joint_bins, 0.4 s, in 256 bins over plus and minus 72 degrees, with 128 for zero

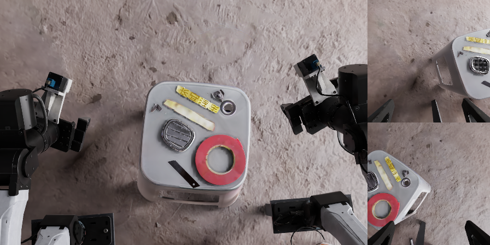R joints 5 61 65 -62 -11 -17, 257 -255 233, 50 23 -84, 43 -91 0, 94. L joints -5 61 64 -61 11 17, 259 256 232, 50 -23 -83, -41 -91 0, 90. Camera 60 21 1065, 19 -2 -98, -8 -100 0

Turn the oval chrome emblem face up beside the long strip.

done
